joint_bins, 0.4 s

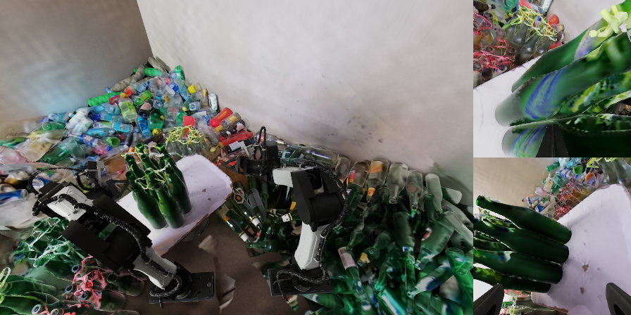R joints 11 107 57 19 -60 32, 400 29 155, 25 93 -25, 44 -34 -83, 93. L joints 58 99 77 -60 62 40, 304 403 204, 78 -42 -46, -8 -80 59, 0. Camera -110 31 827, 64 -4 -77, -5 -100 1

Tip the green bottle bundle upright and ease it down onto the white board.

128 128 128 128 128 128 255 133 137 141 113 128 140 0
